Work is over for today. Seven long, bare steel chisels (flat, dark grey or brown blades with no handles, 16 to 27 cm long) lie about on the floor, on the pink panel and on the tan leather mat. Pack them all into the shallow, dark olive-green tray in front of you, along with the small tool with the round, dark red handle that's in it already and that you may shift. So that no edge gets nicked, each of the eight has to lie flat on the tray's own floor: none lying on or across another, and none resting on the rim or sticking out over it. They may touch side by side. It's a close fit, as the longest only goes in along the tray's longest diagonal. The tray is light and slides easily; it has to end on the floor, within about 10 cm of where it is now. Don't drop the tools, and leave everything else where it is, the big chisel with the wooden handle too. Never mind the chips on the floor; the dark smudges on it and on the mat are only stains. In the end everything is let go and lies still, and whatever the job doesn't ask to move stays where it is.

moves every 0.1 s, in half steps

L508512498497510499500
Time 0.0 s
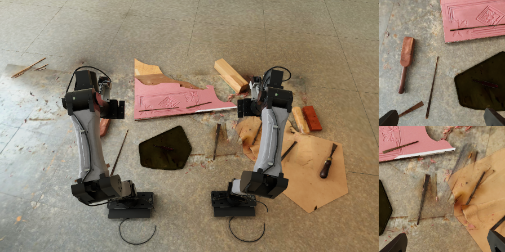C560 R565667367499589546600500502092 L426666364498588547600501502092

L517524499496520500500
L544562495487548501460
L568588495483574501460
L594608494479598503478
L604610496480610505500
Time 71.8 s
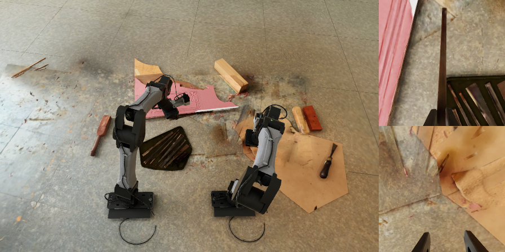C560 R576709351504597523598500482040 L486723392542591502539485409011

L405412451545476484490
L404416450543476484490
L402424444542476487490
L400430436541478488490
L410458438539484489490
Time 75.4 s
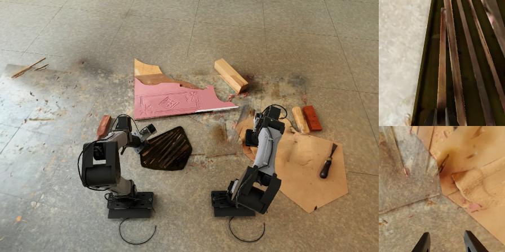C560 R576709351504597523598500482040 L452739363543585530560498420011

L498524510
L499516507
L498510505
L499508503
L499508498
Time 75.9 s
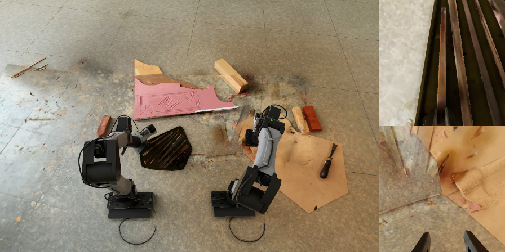C560 R576709351504597523598500482040 L452740365543584532560500420011

L499510498
L499510498
L499508498
L499504498
hold
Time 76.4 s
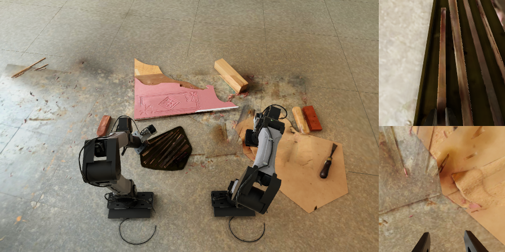C560 R576709351504597523598500482040 L452741365543585531560499420011

hold
L499502498498500501514
L499502498498500501506
hold
hold
hold
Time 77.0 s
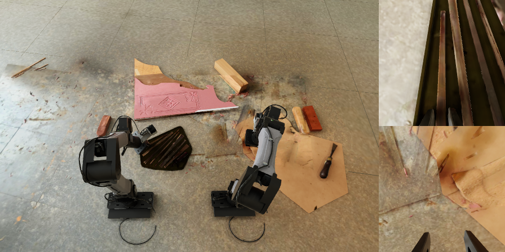C560 R576709351504597523598500482040 L452741364543585531560499420017

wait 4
L500478500
L500456500
L499414503
L499378507
L501356497
L506358475
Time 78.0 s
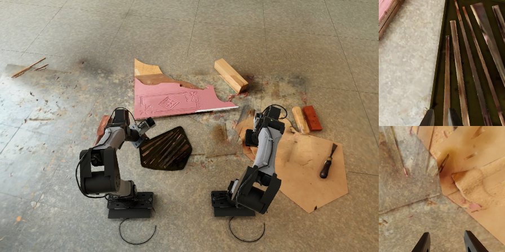C560 R576709351504597523598500482040 L452727367543584534560502420017

L521390426493500499524
L532416393491500500524
L541452369491500500513
L546478360490498498500
L533504381487496500500
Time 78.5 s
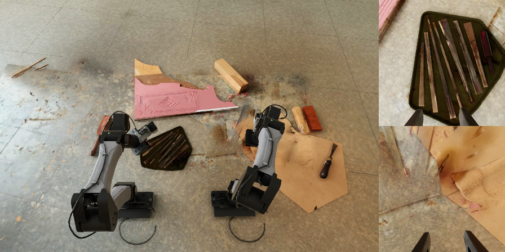C560 R576709351504597523598500482040 L458710349544583535557504418040

L522508413487492500500
L509508452489490501500
L502506475492492502500
L498504486494492501500
L498502492496494502500
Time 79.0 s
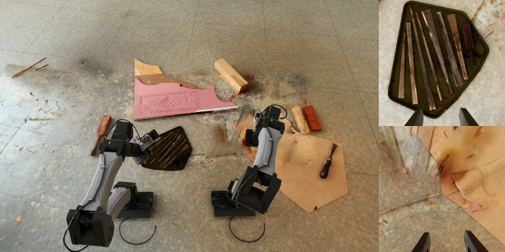C560 R576709351504597523598500482040 L460711341543584531559500419040

L498500492
L499500494
L501498493
L500498496
hold
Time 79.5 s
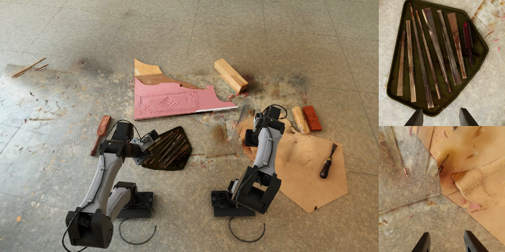C560 R576709351504597523598500482040 L460711340542585531560500420040

hold
hold
hold
hold
hold
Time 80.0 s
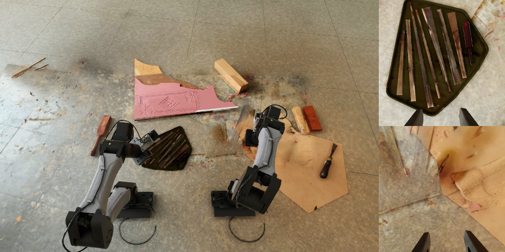C560 R576709351504597523598500482040 L460711340542585531560499420040

hold
hold
hold
hold
hold
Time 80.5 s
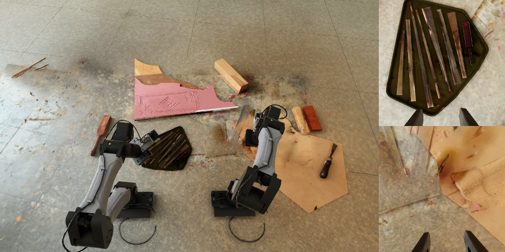C560 R576709351504597523598500482040 L460711340542585531560499420040

hold
hold
hold
hold
hold
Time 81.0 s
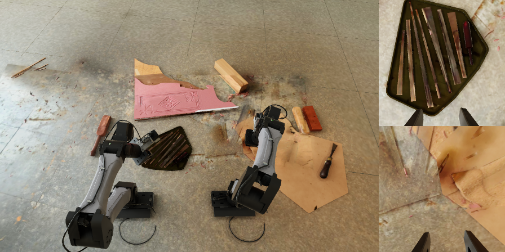C560 R576709351504597523598500482040 L460711340542585531560499420040

done
